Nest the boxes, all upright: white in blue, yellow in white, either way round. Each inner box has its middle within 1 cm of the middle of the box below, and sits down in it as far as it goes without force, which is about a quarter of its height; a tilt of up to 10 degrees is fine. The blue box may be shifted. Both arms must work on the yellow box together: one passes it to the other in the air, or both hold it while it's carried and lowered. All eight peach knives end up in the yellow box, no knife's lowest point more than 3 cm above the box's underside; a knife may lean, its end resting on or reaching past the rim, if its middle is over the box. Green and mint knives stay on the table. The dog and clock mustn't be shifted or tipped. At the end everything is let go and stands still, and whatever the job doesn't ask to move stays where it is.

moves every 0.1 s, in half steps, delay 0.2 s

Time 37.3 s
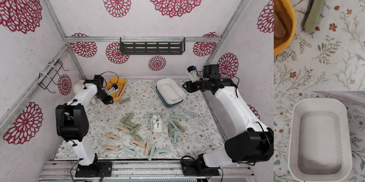C550 R581631374475571565593500536034 L454671367530593520568494427032

L488498361507596506500
L490502360506596501500
L490502360504594499500
L492502362503590495500
L493500375502576492500
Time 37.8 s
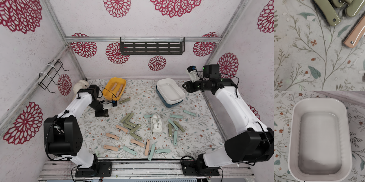C550 R581631374475571565593500536034 L450673340531595503514499401032

L495500384500564490500
L499496409500546492500
L501494428500532492500
L503490453501518494500
L503488464499508496500
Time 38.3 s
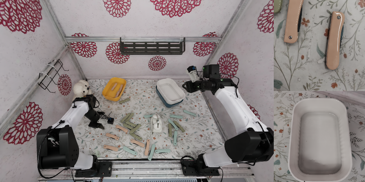C550 R581631374475571565593500536034 L448677322531594490473499404032

L505486472
L505486472
L505486472
L505486472
L504486476
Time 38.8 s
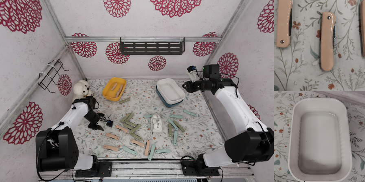C550 R581631374475571565593500536034 L448677320532594489468500405032

L504492484
L502498490
L503500497
hold
hold
